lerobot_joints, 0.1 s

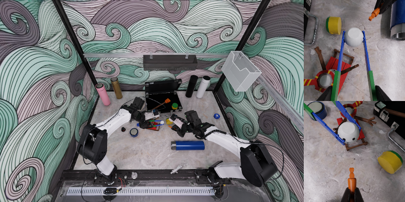R joints 29 78 42 -15 -22 -22, 272 -88 118, 35 61 -71, 85 -53 -3, 8. L joints -27 94 68 -41 29 47, 297 65 143, 10 -60 -80, -98 -18 1, 53. Camera -131 56 876, 65 0 -76, 0 -100 -1
{"right_j1.pos": 29.4, "right_j2.pos": 77.9, "right_j3.pos": 41.6, "right_j4.pos": -14.8, "right_j5.pos": -22.0, "right_j6.pos": -22.0, "right_grip.pos": 8, "left_j1.pos": -26.6, "left_j2.pos": 93.7, "left_j3.pos": 68.2, "left_j4.pos": -40.6, "left_j5.pos": 29.4, "left_j6.pos": 46.6, "left_grip.pos": 54}

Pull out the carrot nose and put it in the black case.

{"right_j1.pos": 29.2, "right_j2.pos": 77.9, "right_j3.pos": 41.8, "right_j4.pos": -14.8, "right_j5.pos": -23.3, "right_j6.pos": -22.2, "right_grip.pos": 0, "left_j1.pos": -26.8, "left_j2.pos": 93.2, "left_j3.pos": 67.9, "left_j4.pos": -40.4, "left_j5.pos": 29.2, "left_j6.pos": 46.2, "left_grip.pos": 43}
